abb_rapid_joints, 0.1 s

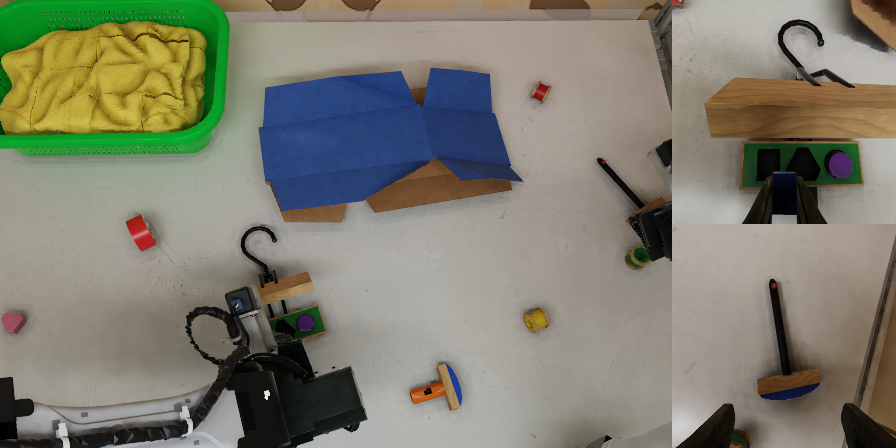R joints -33 100 59 -22 -21 -52, 366 -475 55, 56 6 -83, 35 -92 17, 76. L joints -73 96 50 -38 -42 -90, 188 66 48, 66 11 -74, 29 -95 11, 17. Camera 14 -27 834, 40 1 -92, 0 -100 -1
T_ROB_R: MoveAbsJ [-33.2,99.6,59.3,-21.7,-20.6,-51.8], vmax, fine, tool0;
T_ROB_R: g_MoveTo 76.3;
T_ROB_L: MoveAbsJ [-73.3,95.6,50.4,-38.4,-41.7,-90.4], vmax, fine, tool0;
T_ROB_L: g_MoveTo 17.2;

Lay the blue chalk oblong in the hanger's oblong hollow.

T_ROB_R: MoveAbsJ [-33.2,99.5,59.5,-21.9,-21.1,-52.1], vmax, fine, tool0;
T_ROB_R: g_MoveTo 76.6;
T_ROB_L: MoveAbsJ [-73.5,95.4,50.3,-38.9,-41.8,-90.5], vmax, fine, tool0;
T_ROB_L: g_MoveTo 0.0;
